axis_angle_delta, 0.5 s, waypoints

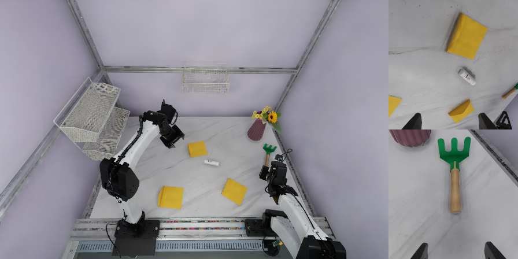R 261 -374 82, 70 -32 -64, -42 -91 0, 54. L 355 123 213, 20 -34 -92, 54 -74 39, 54. Camera -127 54 882, 65 -2 -76, -1 -100 1

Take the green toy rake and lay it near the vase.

right position: -0.2 -0.1 0.0; rotation: 0.10 -0.24 -0.97 1.1; gripper: 5.5
left position: 0.0 0.0 0.0; gripper: 5.5
